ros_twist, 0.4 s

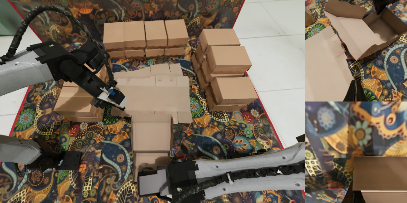R -50 -61 51, 0 -1 -100, -1 100 -1, 2. L 166 116 178, -28 -60 -75, -85 52 -10, 4. Camera -33 1 617, 45 1 -89, 1 -100 -1

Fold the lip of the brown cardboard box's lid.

right_twist: {linear: {x: 0.000, y: 0.000, z: 0.000}, angular: {x: 0.00, y: 0.00, z: 0.00}}
right_gripper: {position: 0.000}
left_twist: {linear: {x: 0.082, y: -0.109, z: -0.001}, angular: {x: 0.03, y: 0.10, z: -0.08}}
left_gripper: {position: 0.000}
